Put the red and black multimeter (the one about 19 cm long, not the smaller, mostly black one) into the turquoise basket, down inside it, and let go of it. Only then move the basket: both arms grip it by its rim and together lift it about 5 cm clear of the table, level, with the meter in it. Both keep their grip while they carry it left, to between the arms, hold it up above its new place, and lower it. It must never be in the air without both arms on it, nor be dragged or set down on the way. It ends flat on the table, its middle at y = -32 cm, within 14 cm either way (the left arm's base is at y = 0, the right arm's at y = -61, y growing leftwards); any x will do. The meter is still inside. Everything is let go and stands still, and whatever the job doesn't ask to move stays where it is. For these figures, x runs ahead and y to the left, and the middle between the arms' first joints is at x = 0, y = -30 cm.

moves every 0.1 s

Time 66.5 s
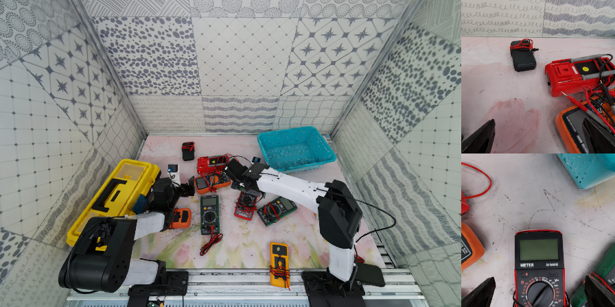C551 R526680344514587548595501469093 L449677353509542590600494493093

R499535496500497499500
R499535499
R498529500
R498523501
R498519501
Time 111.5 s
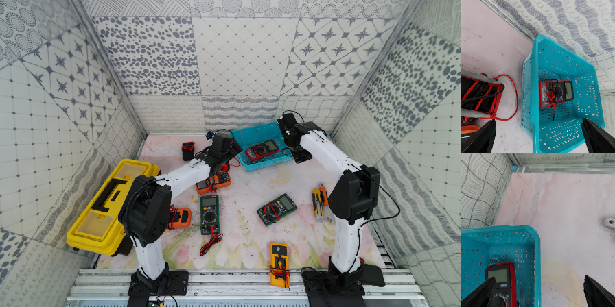C551 R583657380550575545531533411091 L502660380527558576572435524091

R501487504505501501500 L499488502503500498500
R501494503 L500494502
L501498502
R500502502
R500503501
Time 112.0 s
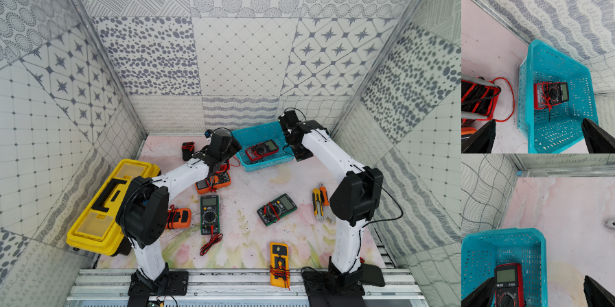C551 R583654381549573547530536412091 L502657381528557578572434522091

R500502501
R500503501
R500503500
R500503500 L500502500
R500503500 L500502500
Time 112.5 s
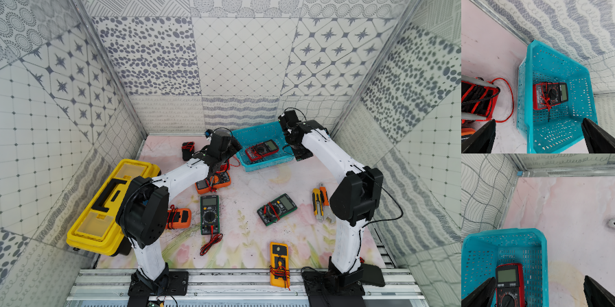C551 R583654381549573547530537412091 L502657381528556578571434522091

R500503500 L500502500
R499503500 L500502500
R499503500 L500502500
R500503500 L500502500
R500503500 L500502500
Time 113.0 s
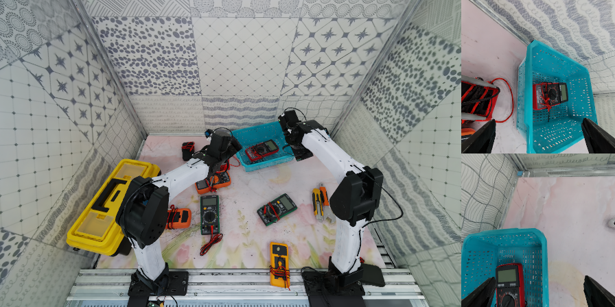C551 R583654381549573547530537412091 L502657381528556578571433522091

R500502500 L500502500
R499502500 L500502500
R500502500 L500502500
R500502500 L500502500
R500502500 L500502500
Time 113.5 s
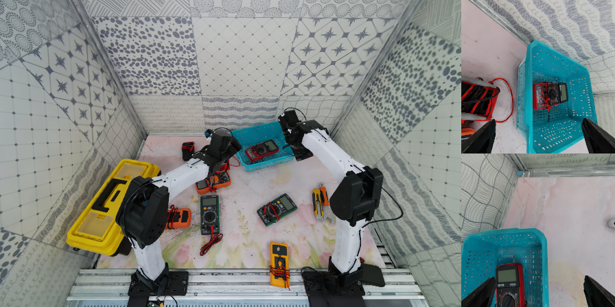C551 R583654381549573547530537412091 L502657381528556578571433522091

R500502500 L500502500
R500502500 L500502500
R500502500
R499502499
R499502499
R500502500
R500502500
done
